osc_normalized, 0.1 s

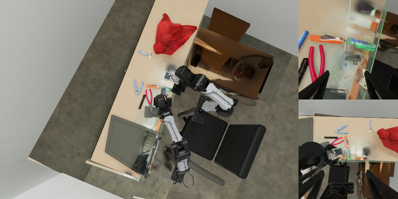R 278 -269 305, 45 2 -89, 3 -100 -1, 95. L 308 -190 63, 17 -51 -84, -95 -32 0, 82. Camera 328 23 1463, 5 -12 -99, -93 -36 0

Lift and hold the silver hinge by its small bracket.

[0.000, 0.000, 0.000, 0.000, 0.000, 0.000, -1.00, 0.000, 0.005, 0.002, -0.001, 0.006, -0.001, -0.72]
